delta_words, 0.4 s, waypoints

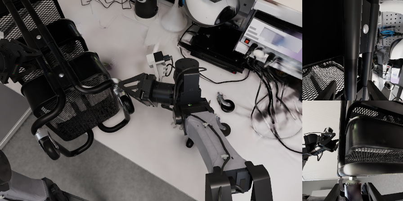R -70 609 318, -94 20 26, 24 96 15, 45. L -331 583 391, 50 69 52, 56 -72 41, 49. Camera 969, 0 91 42, 100 0 0

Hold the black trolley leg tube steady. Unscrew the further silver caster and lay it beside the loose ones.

R left 12 down 2 away 3 tipaway 0 close 1 L right 4 down 14 away 13 ccw 1 tipleft 2 close 1
